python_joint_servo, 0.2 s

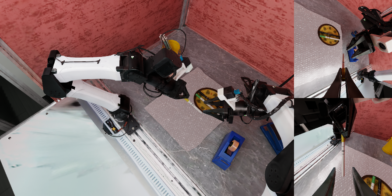R joints 33 124 101 -76 -70 -98, 248 45 174, -55 76 -35, 81 58 -2, 39. L joints -38 47 46 -40 5 -49, 202 126 217, 53 -54 -66, -5 -79 61, 9. Camera -99 -10 738, 31 37 -87, 75 -66 -2
right.servo_j([0.571, 2.161, 1.763, -1.329, -1.228, -1.718])
right.gripper.move(0.039)
left.servo_j([-0.660, 0.820, 0.805, -0.695, 0.096, -0.856])
left.gripper.move(0.009)

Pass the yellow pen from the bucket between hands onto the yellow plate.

right.servo_j([0.571, 2.146, 1.769, -1.332, -1.229, -1.719])
right.gripper.move(0.040)
left.servo_j([-0.658, 0.822, 0.814, -0.707, 0.095, -0.854])
left.gripper.move(0.000)
